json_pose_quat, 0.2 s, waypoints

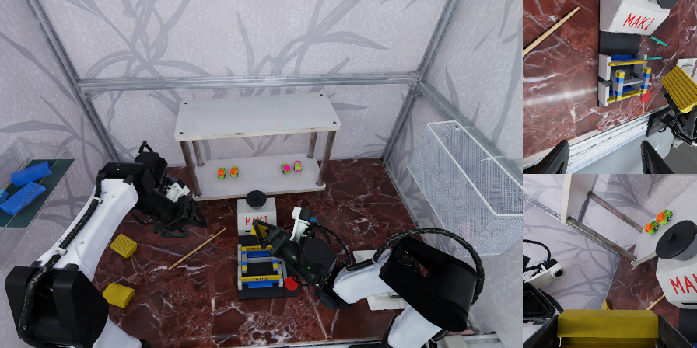R 298 -6 189, 77 63 -1, 33 -41 -85, 76. L 283 177 222, 4 -53 -85, 7 -85 53, 61. Camera -116 22 828, 70 -4 -72, -6 -100 0
{"right": {"position": [0.298, -0.006, 0.189], "rotation": [0.531, -0.700, 0.117, -0.464], "gripper": 0.076}, "left": {"position": [0.283, 0.177, 0.222], "rotation": [0.274, 0.961, 0.038, 0.009], "gripper": 0.061}}

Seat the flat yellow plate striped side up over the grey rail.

{"right": {"position": [0.290, -0.009, 0.227], "rotation": [0.581, -0.646, 0.109, -0.483], "gripper": 0.066}, "left": {"position": [0.282, 0.147, 0.242], "rotation": [0.367, 0.906, 0.167, -0.128], "gripper": 0.068}}
